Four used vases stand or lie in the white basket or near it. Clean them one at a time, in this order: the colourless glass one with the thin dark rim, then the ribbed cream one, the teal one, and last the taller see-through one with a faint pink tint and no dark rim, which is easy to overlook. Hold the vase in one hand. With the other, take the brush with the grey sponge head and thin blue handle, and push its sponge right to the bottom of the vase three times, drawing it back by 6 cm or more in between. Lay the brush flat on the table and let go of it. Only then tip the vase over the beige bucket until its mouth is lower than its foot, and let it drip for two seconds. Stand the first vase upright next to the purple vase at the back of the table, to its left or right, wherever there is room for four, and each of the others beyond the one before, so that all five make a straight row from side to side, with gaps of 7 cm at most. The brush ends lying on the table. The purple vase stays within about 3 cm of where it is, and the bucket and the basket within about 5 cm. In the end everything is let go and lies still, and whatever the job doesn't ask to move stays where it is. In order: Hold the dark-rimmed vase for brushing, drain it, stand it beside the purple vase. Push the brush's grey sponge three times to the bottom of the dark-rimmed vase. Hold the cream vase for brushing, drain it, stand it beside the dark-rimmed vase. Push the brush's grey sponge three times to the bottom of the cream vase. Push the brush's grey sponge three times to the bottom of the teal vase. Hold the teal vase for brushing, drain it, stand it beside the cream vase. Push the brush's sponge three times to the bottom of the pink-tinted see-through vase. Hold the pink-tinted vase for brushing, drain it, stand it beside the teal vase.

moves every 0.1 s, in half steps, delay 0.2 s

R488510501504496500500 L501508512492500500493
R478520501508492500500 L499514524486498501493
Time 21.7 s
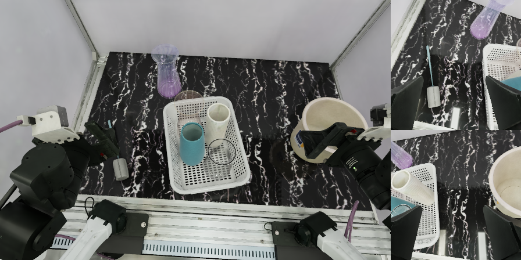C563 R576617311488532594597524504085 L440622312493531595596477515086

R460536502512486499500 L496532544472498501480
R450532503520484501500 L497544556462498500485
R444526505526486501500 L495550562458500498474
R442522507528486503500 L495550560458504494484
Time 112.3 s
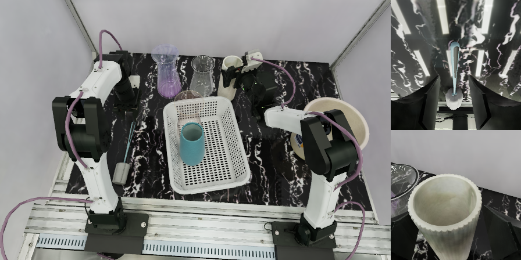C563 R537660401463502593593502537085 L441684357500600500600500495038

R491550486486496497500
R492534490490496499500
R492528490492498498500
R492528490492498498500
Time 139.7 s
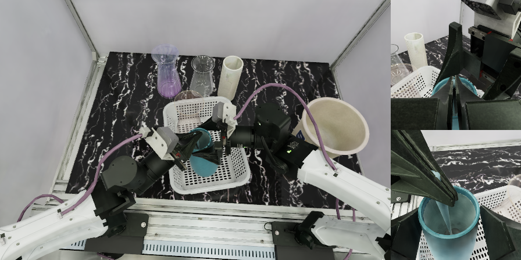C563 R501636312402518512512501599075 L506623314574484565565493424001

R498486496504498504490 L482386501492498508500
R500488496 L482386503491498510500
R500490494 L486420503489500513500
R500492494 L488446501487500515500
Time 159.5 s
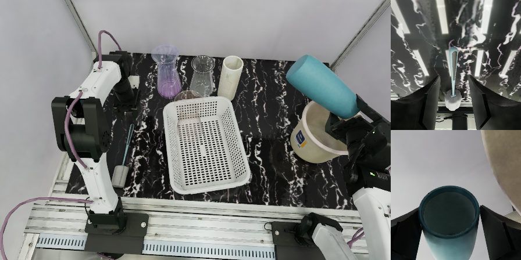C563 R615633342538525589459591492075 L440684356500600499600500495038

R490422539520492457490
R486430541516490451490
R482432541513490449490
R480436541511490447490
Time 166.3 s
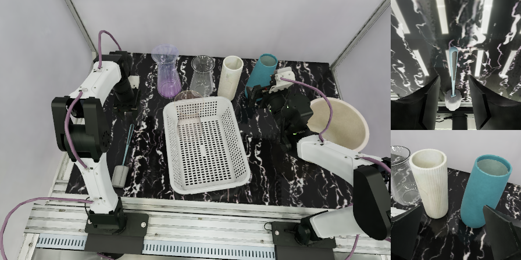C563 R554648371470504595595494531085 L440684356500600499600500495038

R442594419471480481500
R446594419471480479500
R448596419471482479500
R450590420473482479500
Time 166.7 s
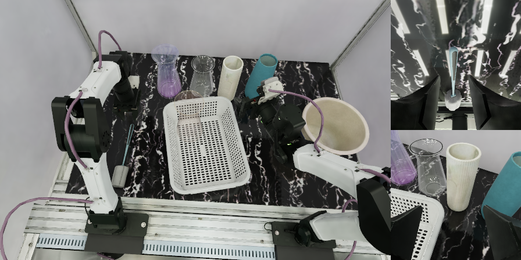C563 R542651361458506591590494542085 L440684356500600499600500495038

R452590424473484477500
R452588426473484479500
R450586430475486481500
R450586430475486481500
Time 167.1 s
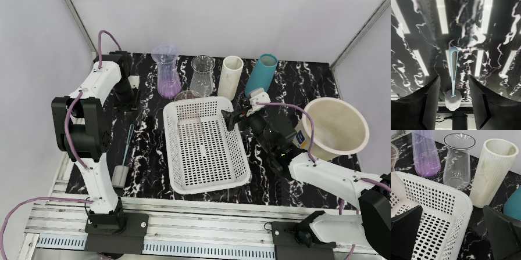C563 R530651351447507585584494553085 L440684356500600499600500495038

R443578443475486483500
R442568457477488487500
R444564471477490487500
R451562484479492487500
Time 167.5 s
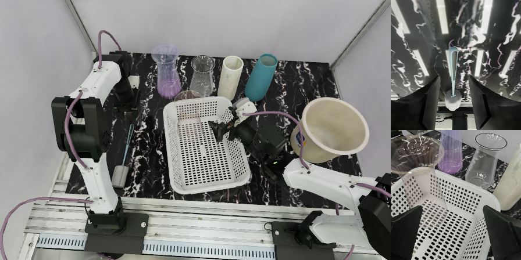C563 R519652342438508578578495563085 L440684356500600499600500495038

R458560492481492489500
R466560494481492489500
R470560496481492489500
R472558493483492489500
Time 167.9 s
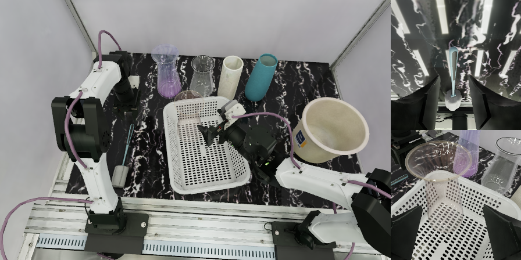C563 R511652341434507575575497567085 L440684356500600499600500495038

R476558493483492487500
R486550493485494489500
R496538496488498491500
R500540496488498491500
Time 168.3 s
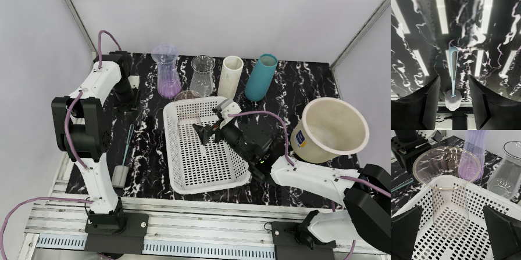C563 R507651341432505573573499569085 L440684356500600499600500495038

R502544496487498489500
R502548496485498487500
R504552496485500485500
R504554498485500485500
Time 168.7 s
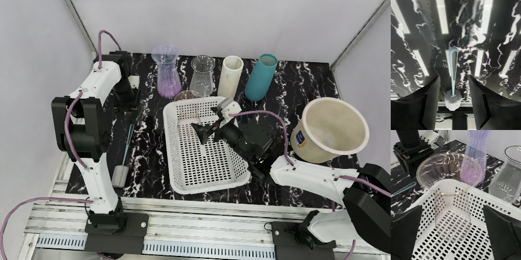C563 R507649341431502572572500569085 L440684356500600499600500495038

R504554498485500485500
R504554498485500485500
R504556498485500485500
R504556498485500483500
R504558498485500483500
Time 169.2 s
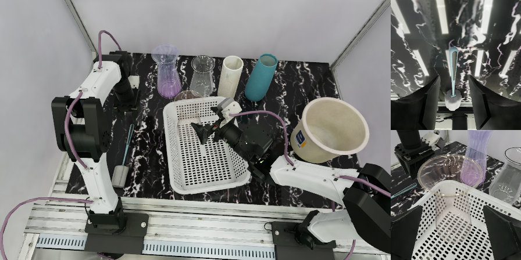C563 R507649341431502572572500569085 L440684356500600499600500495038

R504558498483500483500
R504558498483500483500
R504560498483500483500
R500500500500500500500
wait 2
R502522498494500492500
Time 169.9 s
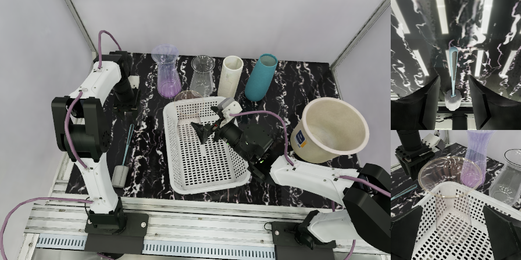C563 R506647341431499572572500569085 L440684356500600499600500495038

R502534498489500489500
R502536498489500489500
R502536498489500489500
R498556502485500483500 L496514498
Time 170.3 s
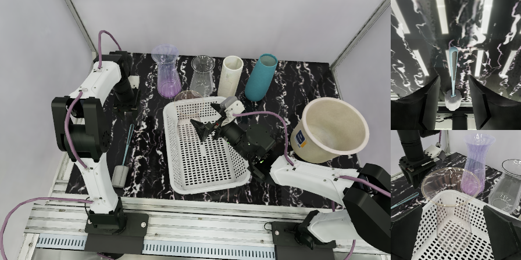C563 R506644341431494572572501569085 L440684356500600499600500496038

R492576504481500479500 L492528494504500500500
R487590511477500475500 L487550489
R481608515475500471500 L487562489
R477626515470500467500 L486562501508500500500
R477632513468500466500 L487560511508500500500
R479630513470500465500 L487556519510500499500
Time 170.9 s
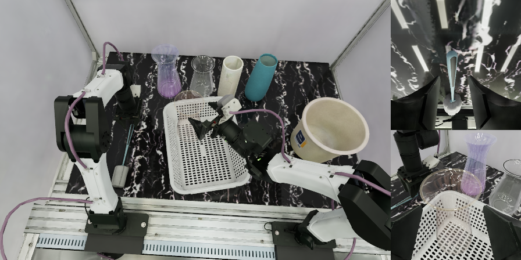C563 R504647344431497572572501569085 L440694351500600494600499496038

R481626513470502465500 L489558519508500500500
R481620515472502467500 L491554512
R481616515474500469500 L490548508
R481604519479502471500 L490536506
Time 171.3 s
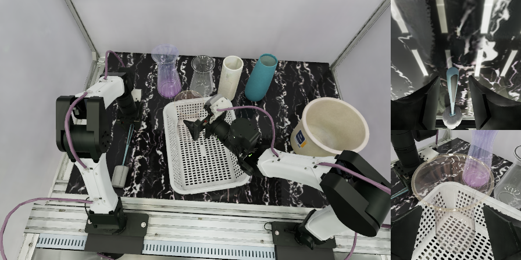C563 R499655347430506571572500570085 L440700352500600499600499496038

R481596521481502475500 L490528503
R487586515481502477500 L490526501498502500462
R493580510483502477500 L490528501498502500462
R502578502483502477500 L493516512502500502474
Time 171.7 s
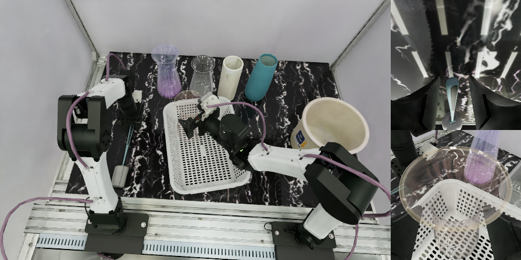C563 R495659351430510571572500570085 L440701353501600500600499496027

R506576498483502477500 L495504522506500502500
R506578498483502477460 L495504522506500502500
R504578498483502477460 L495506522506500502500
R504562500485500483460 L493506522506500502500
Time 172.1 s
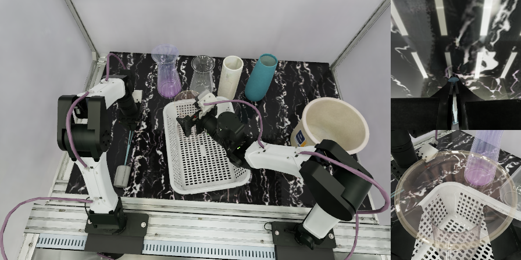C563 R494659352431510572572500569076 L440701353501600500600499496001

R504548500489500487460 L493504522506500502500
R506548498489500487460 L495486514502500502500
R506550498489500487460 L494466508500500502500
R504530500491500488490 L496434506502502498500
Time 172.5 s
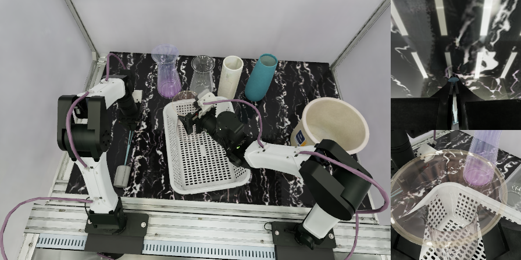C563 R494659352431510572572500569068 L440701353501600500600499496001

R504512502492500490490 L500408500504506496500
R502486502496500492490 L507384484512510491500
R500458504500500496490 L515366473519514487500
R500450500 L521366471525516485500
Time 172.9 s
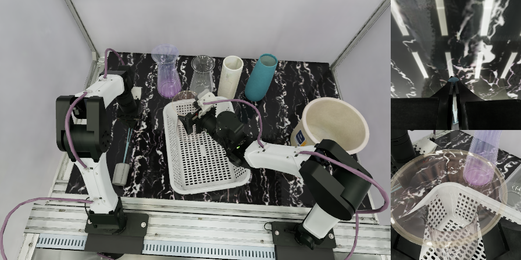C563 R494659352431511572572500569068 L440694354501600502600499495001

R502444500 L526382469525518483500
R504436500 L530404468521518483500
R502438502506498504490 L527446475511516485500
R504428502508494504490 L529446479513516485500
